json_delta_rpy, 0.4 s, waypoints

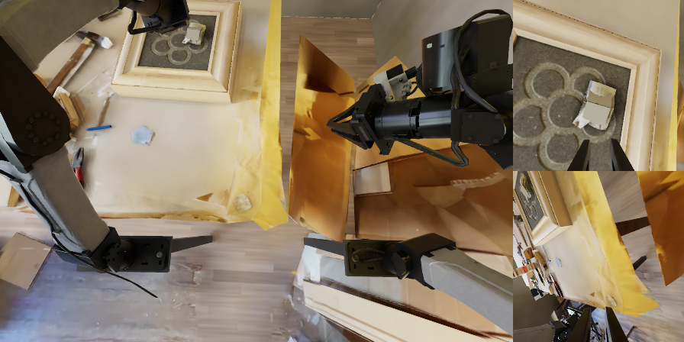R 253 -148 180, 31 58 -76, -37 -66 -65, 15. L 558 197 133, 58 -13 -80, 12 -96 25, 20. Camera 56 -1 564, 26 1 -97, 2 -100 -1

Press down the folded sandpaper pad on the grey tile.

{"right": {"position": {"x": -0.1, "y": -0.3, "z": -0.1}, "rotation": {"roll": 0.1, "pitch": 0.2, "yaw": -0.2}, "grip": 0.15}, "left": {"position": {"x": 8.1, "y": -3.9, "z": 0.0}, "rotation": {"roll": 14.4, "pitch": -0.8, "yaw": -16.4}, "grip": 0.21}}
